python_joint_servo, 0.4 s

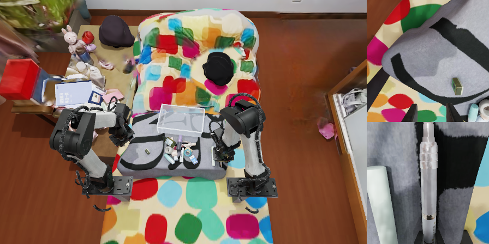R joints 30 125 25 14 3 30, 183 -214 20, 8 0 -100, 0 -100 0, 10. L joints -10 95 37 -31 0 -54, 219 271 137, 0 0 -100, 70 -72 -1, 28. Camera -188 -24 1132, 47 1 -88, 1 -100 -1
right.servo_j([0.523, 2.178, 0.440, 0.240, 0.047, 0.521])
right.gripper.move(0.010)
left.servo_j([-0.180, 1.666, 0.638, -0.544, -0.006, -0.950])
left.gripper.move(0.028)

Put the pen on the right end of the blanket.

right.servo_j([0.525, 2.172, 0.444, 0.231, 0.048, 0.522])
right.gripper.move(0.026)
